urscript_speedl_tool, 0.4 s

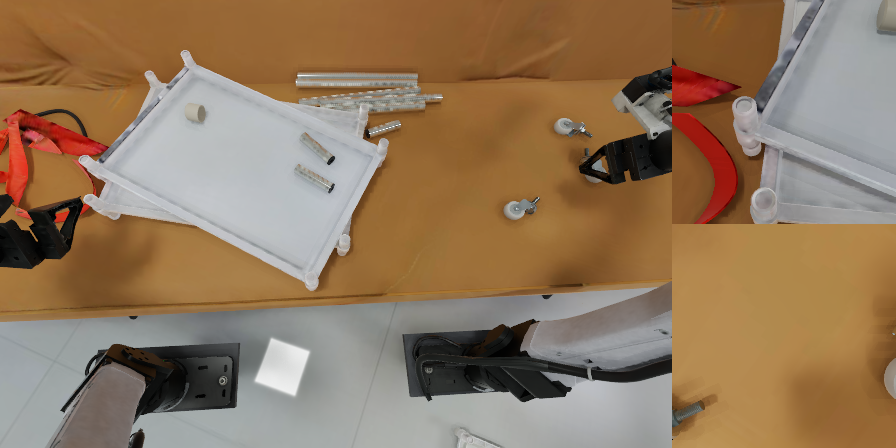R 483 450 295, -8 92 38, 96 -4 28, 75. L -389 401 178, 6 54 84, 100 -1 -6, 91. Camera 567, 3 93 36, 100 -4 0

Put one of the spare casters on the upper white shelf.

speedl(in_tool([-0.022, 0.139, -0.016, -0.10, 0.05, 0.13]), a=5) # right
rq_move(46) # right
speedl(in_tool([0.000, 0.000, 0.000, 0.00, 0.00, 0.00]), a=5) # left
rq_move(0) # left
